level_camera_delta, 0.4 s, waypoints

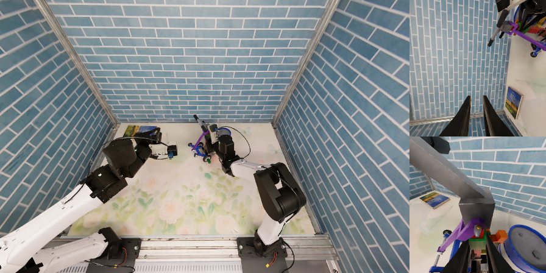R 26 632 527, -44 25 86, 89 -2 45, 26. L -175 447 391, 30 14 95, 4 99 -16, 21. Camera 801, 1 77 64, 100 -1 0

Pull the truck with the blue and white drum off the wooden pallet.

R501501499498499501474 L501499500500500500499
